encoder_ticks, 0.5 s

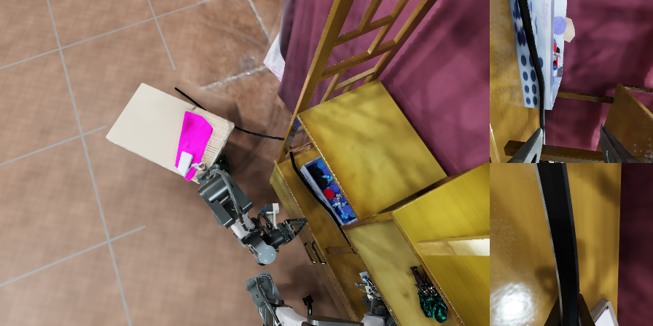R joints -28 106 55 -12 -31 -112, 385 -327 405, 59 28 -76, 80 -7 60, 12. L joints -77 98 22 58 -78 -114, 224 -13 500, 100 3 -6, 6 10 99, 55. Camera 6 -12 1526, 13 26 -96, 90 -44 0
1726,3250,2668,1906,1694,776,12,1176,3164,2293,2706,1165,754,55

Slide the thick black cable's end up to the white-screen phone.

1718,3254,2673,1910,1684,769,0,1176,3164,2293,2706,1165,755,56
